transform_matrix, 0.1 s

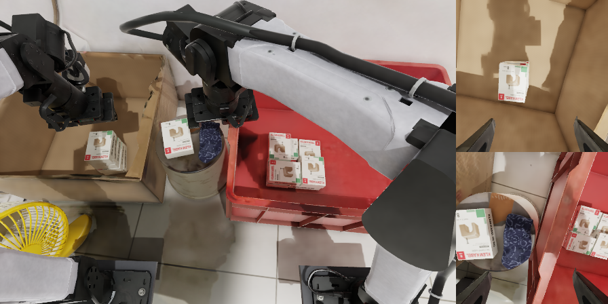R 328 28 293, 22 3 -97, 19 -98 1, 84. L 344 317 256, 25 6 -97, 20 -98 -1, 83. Camera 46 6 730, 43 1 -90, 3 -100 0
right matrix: 0.957 0.189 0.220 0.328 0.186 -0.982 0.033 0.028 0.223 0.009 -0.975 0.293; gripper: 0.084
left matrix: 0.947 0.200 0.252 0.344 0.192 -0.980 0.057 0.317 0.258 -0.005 -0.966 0.256; gripper: 0.083

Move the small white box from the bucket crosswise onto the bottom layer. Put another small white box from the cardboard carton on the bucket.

right matrix: 0.948 0.206 0.245 0.319 0.201 -0.979 0.045 0.066 0.249 0.007 -0.969 0.290
left matrix: 0.954 0.174 0.246 0.342 0.169 -0.985 0.042 0.340 0.249 0.002 -0.968 0.233; gripper: 0.084
